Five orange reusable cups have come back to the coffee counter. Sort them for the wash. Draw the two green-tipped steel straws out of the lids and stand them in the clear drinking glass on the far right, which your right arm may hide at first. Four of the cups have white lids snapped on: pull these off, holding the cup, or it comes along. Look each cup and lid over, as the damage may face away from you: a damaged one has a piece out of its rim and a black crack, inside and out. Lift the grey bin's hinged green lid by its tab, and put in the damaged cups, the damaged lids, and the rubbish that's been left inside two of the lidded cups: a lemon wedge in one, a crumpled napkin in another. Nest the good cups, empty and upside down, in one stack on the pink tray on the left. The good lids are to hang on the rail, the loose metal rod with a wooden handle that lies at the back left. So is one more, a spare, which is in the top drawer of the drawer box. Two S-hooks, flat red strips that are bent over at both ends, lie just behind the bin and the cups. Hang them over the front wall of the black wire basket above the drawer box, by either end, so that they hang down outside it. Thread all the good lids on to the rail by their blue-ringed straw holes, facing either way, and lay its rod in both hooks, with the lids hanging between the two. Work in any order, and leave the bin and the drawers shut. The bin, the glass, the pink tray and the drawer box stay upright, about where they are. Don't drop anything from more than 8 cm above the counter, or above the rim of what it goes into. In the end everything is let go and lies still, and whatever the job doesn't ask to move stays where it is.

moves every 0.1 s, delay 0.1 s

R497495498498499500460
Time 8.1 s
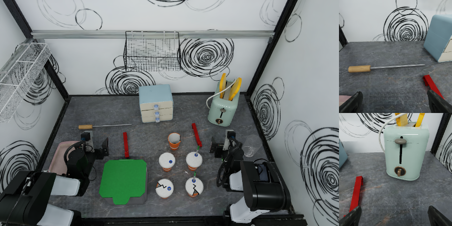C551 R567698377502525597600502497090 L416695373503521598600499497089

R494491496496498500460
R492483495495498499474
R490479495494497499494
R489482495490497499500
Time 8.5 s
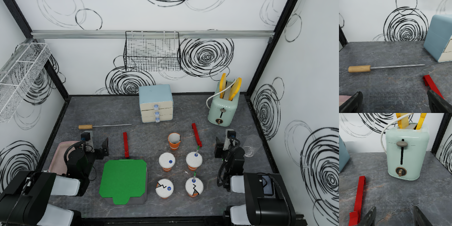C551 R565694375501527596600502498047 L416695373503521598600499497089

R490485493488497499500
R489487491485497499500
R488487488484496499500
R487484487483496499500
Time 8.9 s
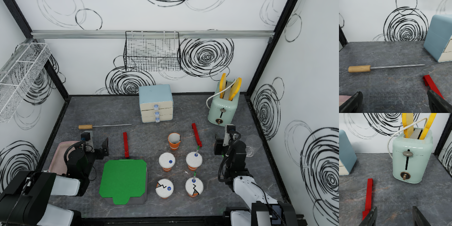C551 R562686373498533594600502502046 L416695373503521598600499497089

R487481485483496499500
R485479483482495499500
R484478480481495498500
R480478476479494498500
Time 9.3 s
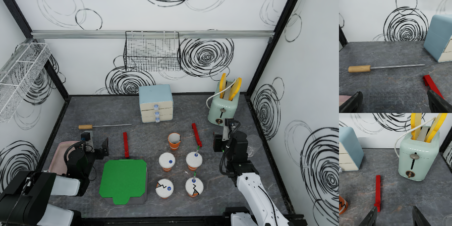C551 R558677371494545589600502506046 L416695373503521598600499497089

R477479472478493498500
R473489466477492498500
R471499461476491497500
R480509468480494498500
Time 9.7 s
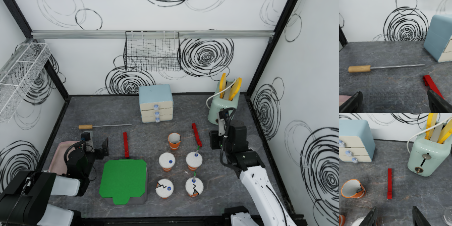C551 R549668365486559580599502516046 L416695373503521598600499497089

R483516470483496498500
R485517474487497498500
R481514477489496499500
R487508484493497500500
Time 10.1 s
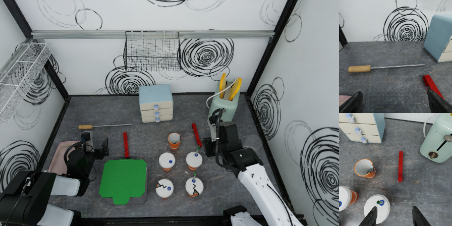C551 R541673356482572567597502523046 L416695373503521598600499497089

R492507488495499500500
R493507490496499500500
R492508490496499500500
R493509490496499500500
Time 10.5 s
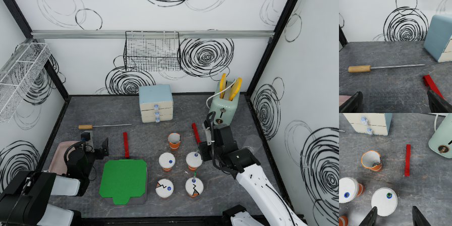C551 R538675352480575563596503527046 L416695373503521598600499497089

R495510491496500499500
R497508493
R497507494498500499500
R497508494497500500500
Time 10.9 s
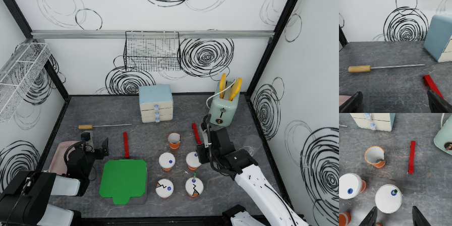C551 R536677350479577561596504529046 L416695373503521598600499497089

R496508493
R497506494
R498504495
R500502497
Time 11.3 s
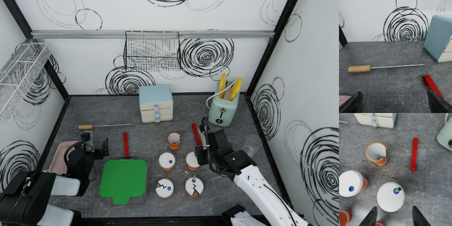C551 R534679349479578559595504529046 L416695373503521598600499497089

R500501498
R500501498
R500501498
R501501498
R501501498
R500501498
R500501498
R501501498
R501501498
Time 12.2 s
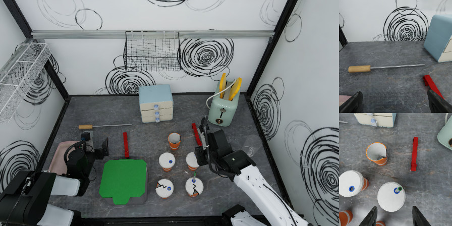C551 R534679349479578559596504529046 L416695373503521598600499497089

R501501498
R501501498
R501505502498500500500
R501509507496500501500
R500515512494500502500
R499516515494500503500
R496509514497498504500
R494505513500497504500
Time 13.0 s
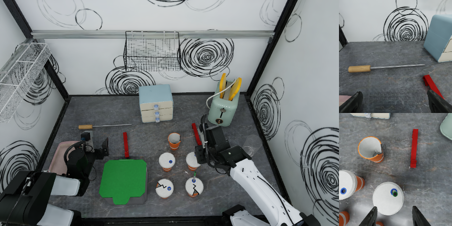C551 R535684351481583553596506526046 L416695373503521598600499497089

R493503512502497504500
R493504511502498503500
R495505510502498502500
R496503509
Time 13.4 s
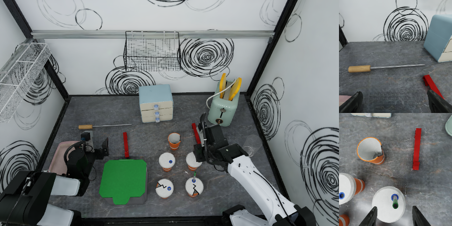C551 R534687354478583552596508527046 L416695373503521598600499497089

R496503508502499502500
R496503509
R496505509
R496503507
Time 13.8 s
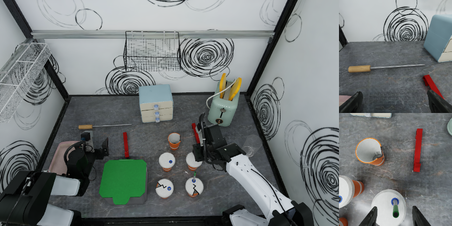C551 R534688355478583552596509527046 L416695373503521598600499497089

R497501506
R497499505
R498499504
R498499503
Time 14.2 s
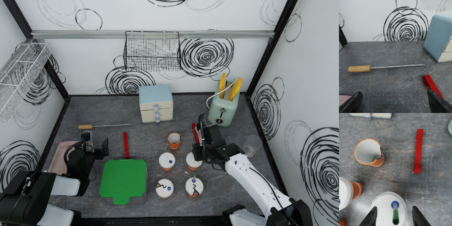C551 R533689356478582552596509527046 L416695373503521598600499497089

R498499503
R498499503
R498499503
R498499503
R498499503
R498499502
R499500502
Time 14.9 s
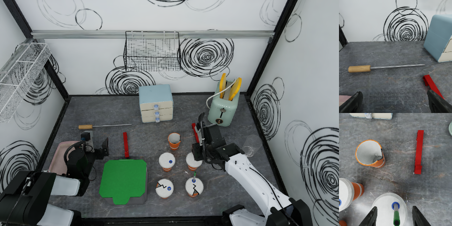C551 R533689356477582552596509527046 L416695373503521598600499497089

hold
hold
hold
hold
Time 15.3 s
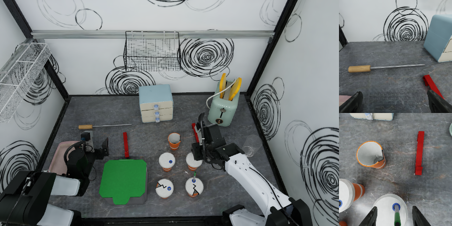C551 R532689357476582553596510528046 L416695373503521598600499497089

R501500500500499500460
R500500500500499500460
R500500500500499500476
R499500499500499500494
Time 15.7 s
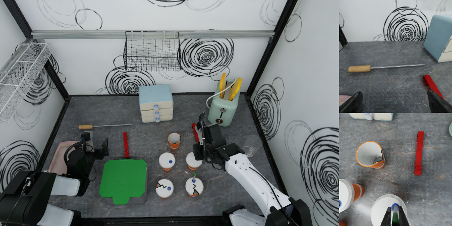C551 R533689357476582553596510528007 L416695373503521598600499497089

R500500499500500499494
R500500500500500499494
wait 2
R499497497504500497494
R497495495508500495494
R497490495510500494494
R499486495510501494494
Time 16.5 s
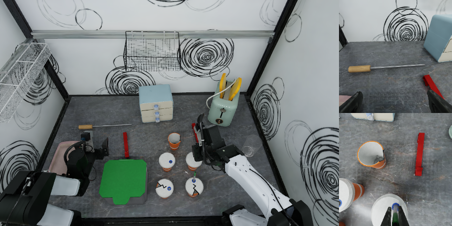C551 R532689356477580555595507530007 L416695373503521598600499497089

R502474499507502496494
R504463500505503498494
R504451501503503499494
R502442500503502500494
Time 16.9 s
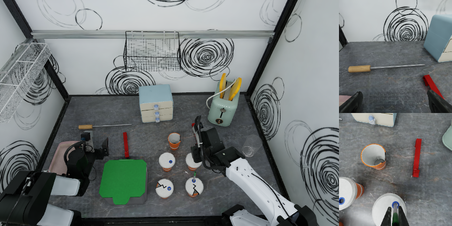C551 R531683355480578559595501530007 L416695373503521598600499497089

R503441498
R505446494
R508454494497502498494
R510461493496503498494
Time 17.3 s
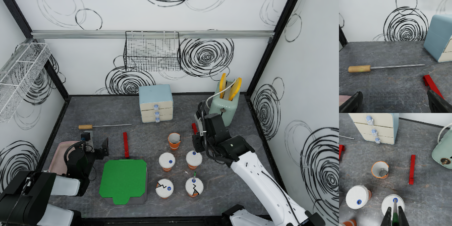C551 R531664357479574563595502530007 L416695373503521598600499497089

R522474495496506498494
R532483497496509498494
R541490499497511498494
R543490501498511499494
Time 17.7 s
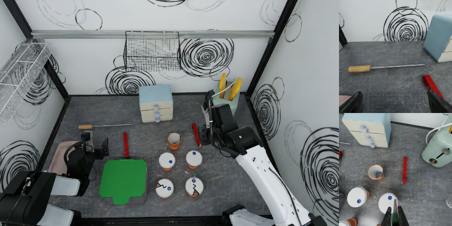C551 R538656358485576563597501522007 L416695373503521598600499497089

R538489502499510499494
R537488503500510500494
R537488504500510500494
R541489506500511500494
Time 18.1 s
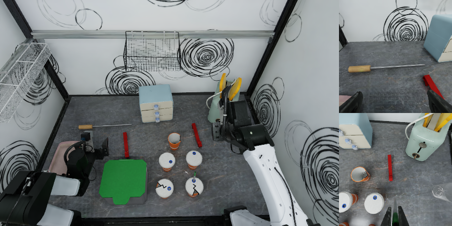C551 R552655360495577563600500508007 L416695373503521598600499497089

R530490504501507500494
R529491504501507500494
R531491505501508500494
R539490508502510500494
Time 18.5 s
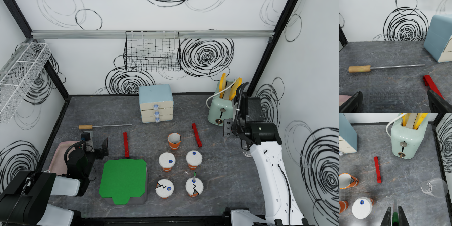C551 R564654362502578563600500496007 L416695373503521598600499497089

R530490506502508500494
R529490507503507500494
R532489509504508500494
R540489512504511499494
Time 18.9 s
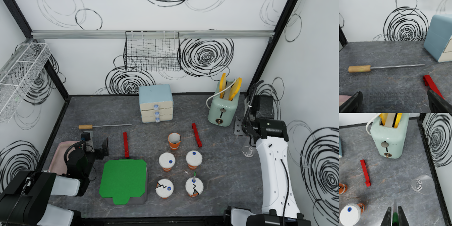C551 R576656364510579560599500484007 L416695373503521598600499497089

R532489511504508499494
R529489511504508499494
R529488511505508499494
R530487511505508498494
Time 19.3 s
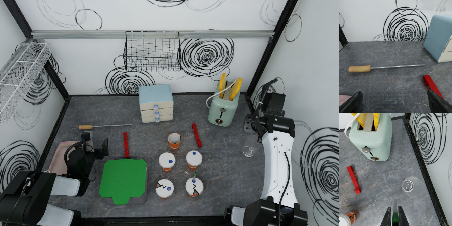C551 R587657366516580558596501472007 L416695373503521598600499497089

R525488510505507498494
R520488509505506498494
R518487508504505498494
R517486507504505498494
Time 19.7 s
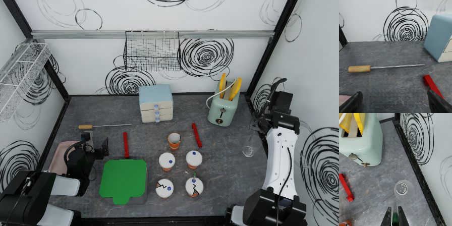C551 R594658368521579557594501465007 L416695373503521598600499497089

R516486507504505498494
R513488505504504498494
R511488505504504498494
R511488505504504498494
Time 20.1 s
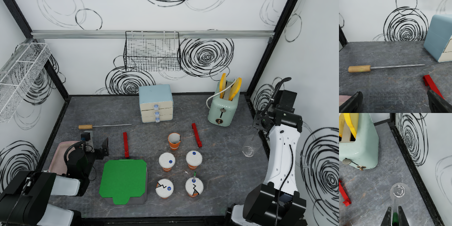C551 R598657369523579557593501462007 L416695373503521598600499497089

R511488505504504498494
R512487505504504498494
R510487504504503498494
R507486504504503498494
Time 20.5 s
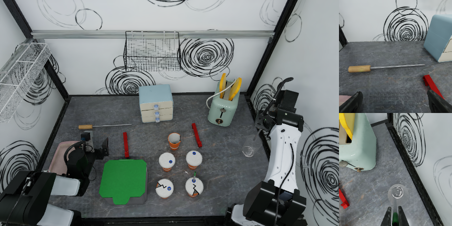C551 R600658370524579556592501461007 L416695373503521598600499497089

R505487504504502498494
R504487504504502498494
R504487504504502499494
R504487503503502499494
R504488503503502499494
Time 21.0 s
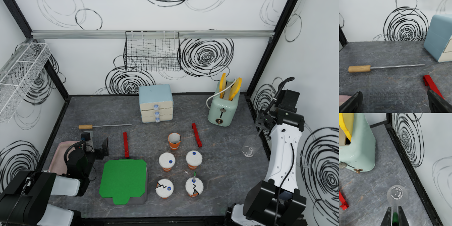C551 R601658370524579557592501460007 L416695373503521598600499497089

R504488502503502498494
R503489501503502499494
R503489501503502499494
R503489502503502499494
R503489501503502499494
R503489501503502499494
R503489501503502498494
R503489501503502499494
R503489501503502499494
R503489502503502499494
R503489501503502498494
R503497503502502498494
R502506504502501497494
R500519505501501496494
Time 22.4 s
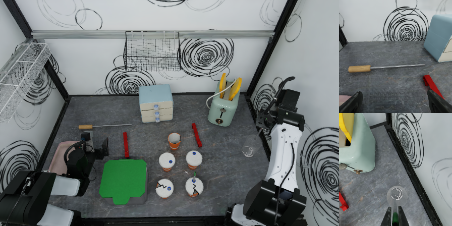C551 R602657370525578557592500460007 L416695373503521598600499497089

R499529505500501495494
R496529507501501493494
R495524509503501491494
R498508509505501492494
